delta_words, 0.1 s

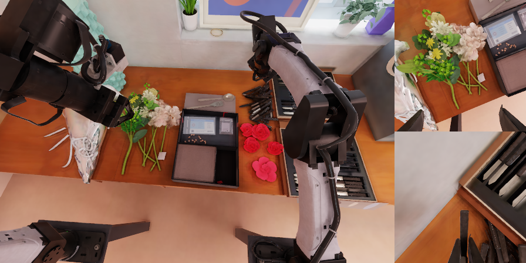R 238 510 497, 32 82 48, 60 21 -77, 7. L -199 330 222, 18 93 32, 88 0 -48, 78. Camera 572, -3 90 43, 100 3 0

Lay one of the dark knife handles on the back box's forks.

R right 9 up 9 near 2 tipaway 1 cw 2 close 7 L right 0 open 1
